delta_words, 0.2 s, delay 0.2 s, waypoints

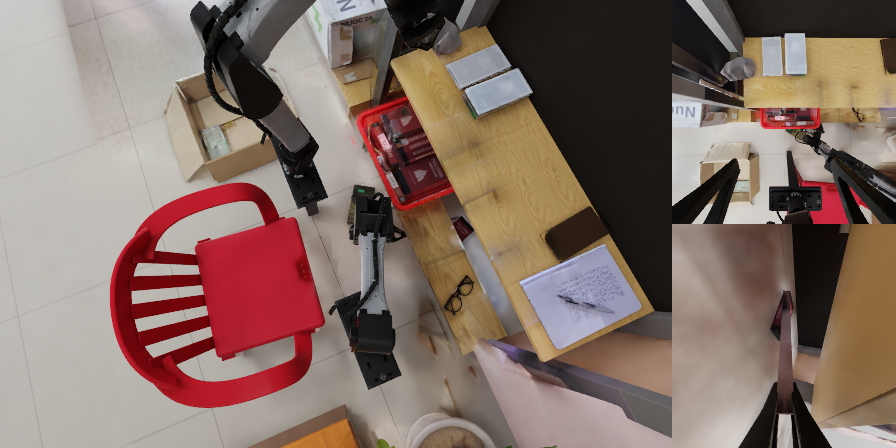R 250 1136 194, 94 35 3, 35 -94 0, 12. L 143 467 462, 44 88 17, 38 -1 -93, 93. Camera 1232, 0 98 20, 100 0 0

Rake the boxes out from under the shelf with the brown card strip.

R left 5 near 20 tipnear 5 cw 1 tipright 1 close 12 L right 0
